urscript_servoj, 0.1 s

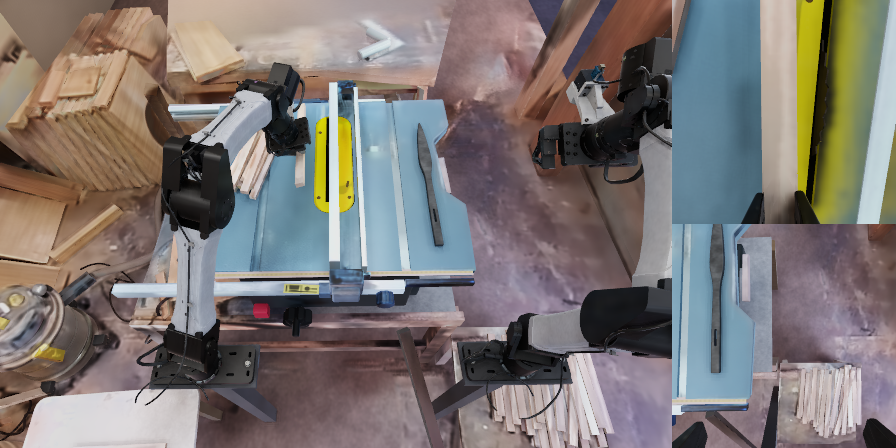R joints -13 76 97 -83 -5 -12, 278 -356 308, 48 -1 -88, 0 -100 1, 95. L joints -18 128 114 -56 7 -25, 488 133 101, 29 -21 -93, 7 -97 24, 19. Camera -180 39 834, 53 1 -85, -1 -100 -1
servoj([-0.2198, 1.3325, 1.6926, -1.4412, -0.0929, -0.2066]) # right
rq_move(0) # right
servoj([-0.3072, 2.2362, 1.9864, -0.9696, 0.1147, -0.4408]) # left
rq_move(204) # left

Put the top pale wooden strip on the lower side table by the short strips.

servoj([-0.2099, 1.9484, 1.6630, -0.8609, -0.0315, -0.4006]) # left
rq_move(255) # left
